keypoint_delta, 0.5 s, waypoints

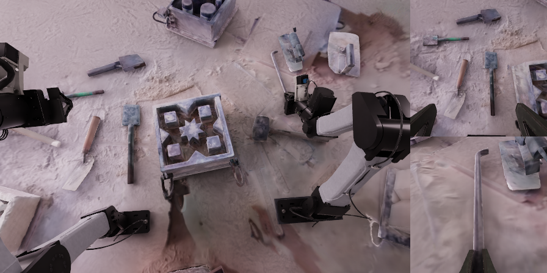R 332 765 398, -20 57 80, 97 2 23, 11. L -348 425 194, -4 87 49, 99 -1 10, 92. Camera 773, 0 96 28, 100 0 0

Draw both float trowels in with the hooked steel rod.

R499494509509495505487494501 L500500500500499500500499500
